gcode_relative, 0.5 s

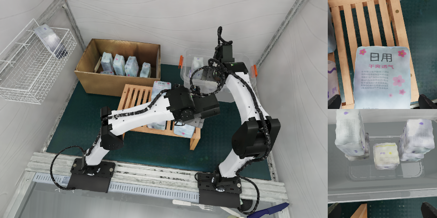R 443 -236 257, 63 -7 -77, -8 -100 2, 91. L 202 -106 259, 49 -10 -87, -20 -98 1, 91. Camera -167 -34 879, 53 3 -85, 11 -99 3

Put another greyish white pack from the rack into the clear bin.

T1 G91 G1 X0.0 Y0.0 Z0.0 A0.0 B0.0 C0.0 S91.9
T2 G91 G1 X14.7 Y-3.1 Z-31.2 A1.3 B5.3 C0.1 S91.8
